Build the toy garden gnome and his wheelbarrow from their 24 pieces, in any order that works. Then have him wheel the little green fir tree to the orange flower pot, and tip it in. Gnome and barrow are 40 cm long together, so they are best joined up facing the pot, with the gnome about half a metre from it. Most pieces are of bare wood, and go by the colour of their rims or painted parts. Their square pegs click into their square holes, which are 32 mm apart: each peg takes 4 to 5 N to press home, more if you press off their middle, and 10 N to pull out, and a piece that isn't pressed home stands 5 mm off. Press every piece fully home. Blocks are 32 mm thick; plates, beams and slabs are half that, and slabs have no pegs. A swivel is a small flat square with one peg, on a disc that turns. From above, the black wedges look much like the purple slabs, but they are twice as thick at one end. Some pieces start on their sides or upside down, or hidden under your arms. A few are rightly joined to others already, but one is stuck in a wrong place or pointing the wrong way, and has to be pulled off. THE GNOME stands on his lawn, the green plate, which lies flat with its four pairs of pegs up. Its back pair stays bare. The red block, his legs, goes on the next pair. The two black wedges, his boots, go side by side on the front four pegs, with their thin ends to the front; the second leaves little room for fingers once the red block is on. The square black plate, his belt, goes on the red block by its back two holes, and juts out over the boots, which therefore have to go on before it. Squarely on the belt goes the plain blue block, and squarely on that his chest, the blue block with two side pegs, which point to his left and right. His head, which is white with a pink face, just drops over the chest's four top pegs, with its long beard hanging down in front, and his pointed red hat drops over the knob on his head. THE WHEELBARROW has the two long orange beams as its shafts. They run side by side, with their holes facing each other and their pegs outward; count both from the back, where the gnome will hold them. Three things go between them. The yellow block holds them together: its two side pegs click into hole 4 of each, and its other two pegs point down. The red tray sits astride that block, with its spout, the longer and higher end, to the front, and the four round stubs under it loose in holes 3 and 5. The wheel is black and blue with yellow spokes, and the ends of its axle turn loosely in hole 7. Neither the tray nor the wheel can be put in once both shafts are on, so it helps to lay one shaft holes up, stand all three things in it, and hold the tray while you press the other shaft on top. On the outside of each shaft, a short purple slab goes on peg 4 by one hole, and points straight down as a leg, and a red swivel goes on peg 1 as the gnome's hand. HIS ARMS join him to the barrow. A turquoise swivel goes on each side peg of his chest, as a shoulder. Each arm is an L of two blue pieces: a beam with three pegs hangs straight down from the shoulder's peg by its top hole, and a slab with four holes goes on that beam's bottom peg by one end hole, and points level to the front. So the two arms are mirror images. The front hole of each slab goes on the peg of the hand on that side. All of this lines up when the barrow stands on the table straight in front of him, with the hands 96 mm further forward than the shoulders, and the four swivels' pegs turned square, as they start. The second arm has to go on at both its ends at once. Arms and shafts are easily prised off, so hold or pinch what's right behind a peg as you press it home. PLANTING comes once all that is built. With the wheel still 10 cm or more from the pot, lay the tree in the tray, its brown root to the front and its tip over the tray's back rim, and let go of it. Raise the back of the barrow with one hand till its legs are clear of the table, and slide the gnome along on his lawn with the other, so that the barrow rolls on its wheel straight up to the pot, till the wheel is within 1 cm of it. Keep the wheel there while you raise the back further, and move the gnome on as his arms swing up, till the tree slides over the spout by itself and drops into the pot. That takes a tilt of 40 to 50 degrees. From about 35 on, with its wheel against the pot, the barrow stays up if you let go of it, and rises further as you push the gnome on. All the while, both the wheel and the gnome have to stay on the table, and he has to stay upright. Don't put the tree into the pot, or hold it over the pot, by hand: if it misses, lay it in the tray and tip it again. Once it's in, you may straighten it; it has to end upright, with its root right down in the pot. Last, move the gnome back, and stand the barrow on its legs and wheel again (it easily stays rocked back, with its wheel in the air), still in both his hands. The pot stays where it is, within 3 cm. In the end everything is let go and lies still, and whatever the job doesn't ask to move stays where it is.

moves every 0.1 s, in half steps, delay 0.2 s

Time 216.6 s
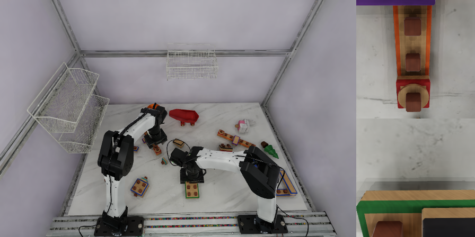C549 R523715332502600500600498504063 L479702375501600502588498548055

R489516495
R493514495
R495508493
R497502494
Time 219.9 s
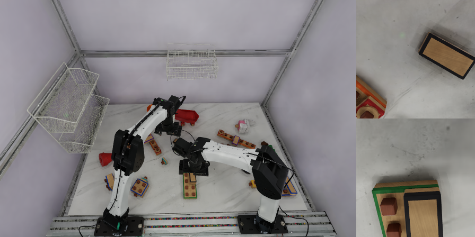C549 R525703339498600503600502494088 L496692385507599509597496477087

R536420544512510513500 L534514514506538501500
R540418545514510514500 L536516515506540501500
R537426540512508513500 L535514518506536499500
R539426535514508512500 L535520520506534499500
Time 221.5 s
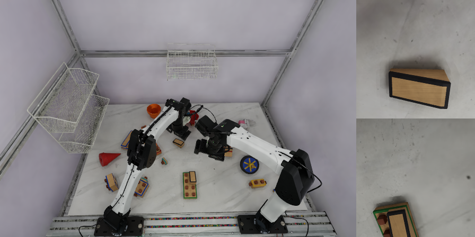C549 R540685352491599513596512476088 L507701390505600505579499439087

R499468506507496507500 L500512486492504503500
R499468506507496507500 L501508492494504501500
R499468506507496507500 L503508496
R499468506507496505500 L503508496
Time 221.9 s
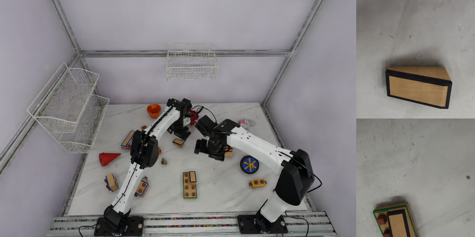C549 R540685352491599513596512477088 L506702389502600501578499438087

R499468506507496505500 L504508498
R499472506507496505500 L504508499
R501478504507498505500 L504508499
R501480504504498503500 L504508499
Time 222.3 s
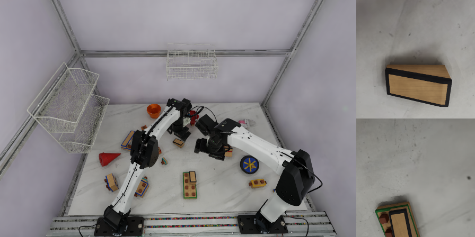C549 R540684353490598514596513477088 L506702389502600500578498437087

R501482504504498503500 L504510499
R501484504 L504510499
R501484504 L504510499
R501484504 L504508499
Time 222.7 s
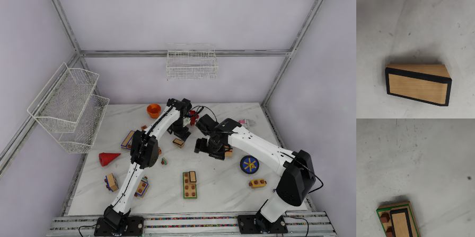C549 R540683353489598515596514478088 L506702389502600500578498437087

R501484504 L504510499
R501484504 L504510499
R500486502 L504508499
R498490502 L504508499
L504508499
L504510499
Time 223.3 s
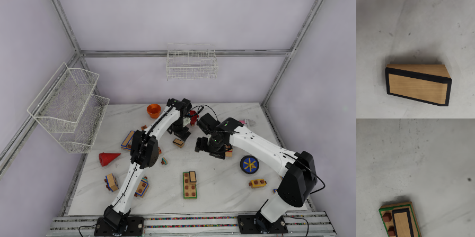C549 R540681353488598516596515478088 L506702389502600500578498437087

L504510499
L504510499
L504510499
L504508499
L504508499
L504508499
L504532499498508500500
L504548499498512500500
L504556499498514500500
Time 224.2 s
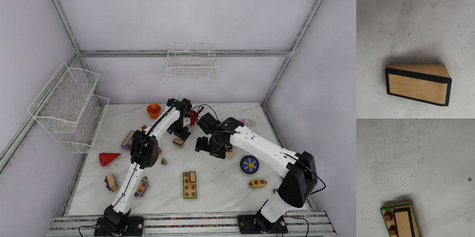C549 R540681353488598517596516479088 L506702389502600500578498437087

L509544505502510498500
L511532511506506497500
L511526511506504497500
L509524509506504497500
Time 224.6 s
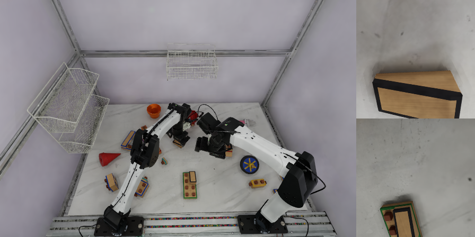C549 R540681353488598517596516479088 L505711387500600496575498433087

L509516507506504497500
L509514505
L509510507
L509510507
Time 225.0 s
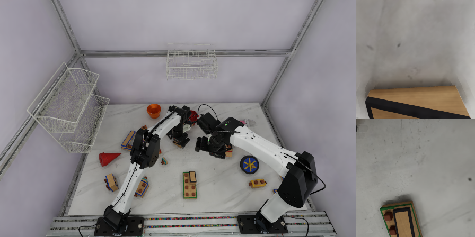C549 R540681353488598517596516479088 L506715387500600497574498433087

L507514505
L506510503
L506502503
L507498505
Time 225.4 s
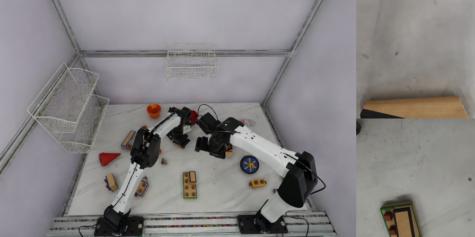C549 R540681353488598517596516479088 L506717388501600497574498433087

L506498503
L506498503
L506498503
L504498501
L504498501
L504498501
L504496501
L504496501
L504496501
L504496501
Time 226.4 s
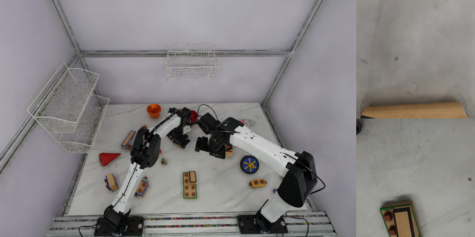C549 R540681353488598516596515479088 L506718388501600498574498432087

L504496501
L504496501
L504496501
L502496502
L502496502
L502496502
L502496500
L502496502
L502496500
L502494502
L502494502
L502494502
L500494502
L502494502
L502494502
L502494502
L502494502
L502494502
L500494502
L500494502
L500494502
L500494502
L502494502
L500494502
L500494502
L500494502
L500494502
L500494502
L500494502
L500494502
L500494502
L500496502
L500496502
L500494502
L502494502
L502496502
L500496502
L500496502
L500496502
L500496502
L502496502
L502496502
L500496502
L502496502
L502496502
L500496502
L500496502
L500496502
L502496502
L500496502
L500496500
L502496502
L500496500
L500496500
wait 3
L500498500500498500460
L500498500500498500460
L500498500498500500460
L500498500498500500460
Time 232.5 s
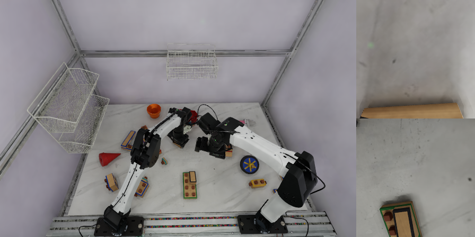C549 R540681353488598516596515479088 L507717388502600499573498432065

L500498500498498498460
L500500500498498498460
hold
hold
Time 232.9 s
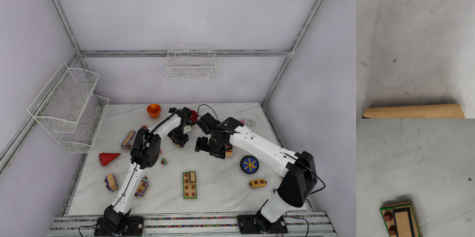C549 R540681353488598516596515479088 L507717388502600499573498432063

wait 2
R522486513504506503500 L500490500
R544470527509514507500 L502480500500500500490
R563456538513518508500 L502474500
R571444535519518510500 L503468490498504500490
R570440527521516509500 L504458483498506500490
R570444523521516509500 L507448479498508500490
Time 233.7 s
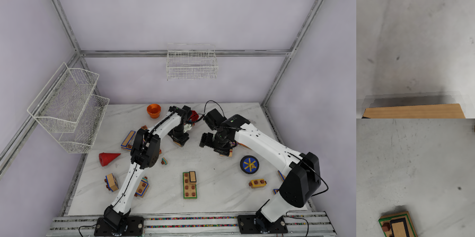C549 R547678358488597520594518470088 L507714389502600500573498432063

R573450521519516508500 L519446461500518500490
R577456516519516506500 L529448444500528500490
R574458515519516504500 L533454431498534500490
R574456509521514503500 L530468423496536502490
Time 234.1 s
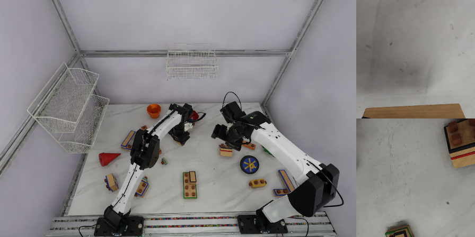C549 R559669363486594531588526461088 L508708386502600500570498429063

R573456507521514503500 L525482424496536502490
R575456504521516503500 L518490423496536502490
R549470502516508502500 L518490423498538500490
R520484499510500501500 L520486423502542498490
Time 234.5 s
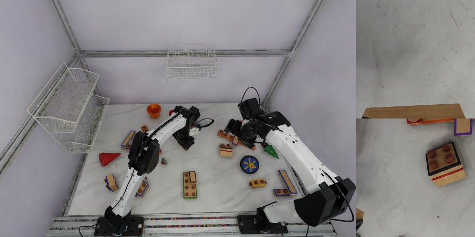C549 R572662365489590541583532453088 L513702374501600498556498417063

R500498498506496499500 L518488435501536496490
R496502499504494499500 L516490433501538496490
R496500499504496499500 L511496430501538496490
R496500501504496501500 L507500432500536498490
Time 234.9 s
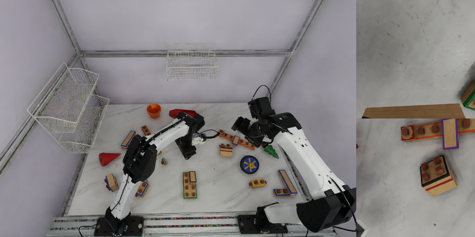C549 R577659365490589545580534451088 L515699361500600497539497408063

R496500501504496501500 L505500427502538498490
R496500501504496499500 L503502431501536496490
R496500501504496499500 L497504432500534498490
R496500501504496499500 L501510443502532498490
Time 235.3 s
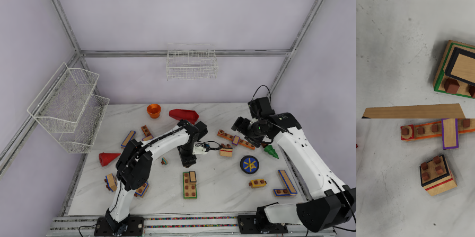C549 R577659365490589545580534451088 L515698349499600497522497402063

R496500501504496499500 L502516455501526496490
R496500501504496499500 L499520464500522498490
R496500501504496501500 L500518472500518498490
R496496501504496501500 L504514483500512498490
